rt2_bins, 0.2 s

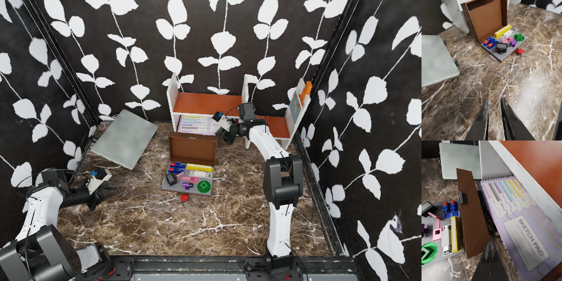R 506 -103 176, 39 70 -61, 91 -40 11, 0. L 238 302 143, 50 -62 -61, -77 -63 0, 21. Camera -131 -64 882, 65 -1 -76, 0 -100 2

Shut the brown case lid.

0 128 127 128 128 128 128 255 124 133 129 127 127 136 202
